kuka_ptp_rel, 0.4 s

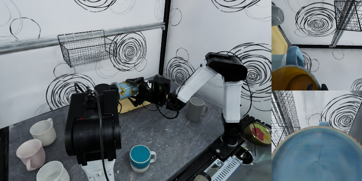R joints 39 105 45 60 18 90, 420 -28 205, 93 37 0, 0 1 -100, 94. L joints -26 101 48 52 14 -91, 435 46 234, 76 -65 0, 1 2 100, 10. Camera -140 326 615, 69 -49 -54, -58 -82 0

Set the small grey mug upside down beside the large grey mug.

R: PTP_REL {A1 -9.76, A2 -7.87, A3 -4.16, A4 -14.27, A5 -13.02, A6 -13.04}
R: GRIP(86.6)
L: PTP_REL {A1 2.94, A2 -6.40, A3 6.26, A4 -28.01, A5 6.25, A6 26.94}
L: GRIP(0.0)
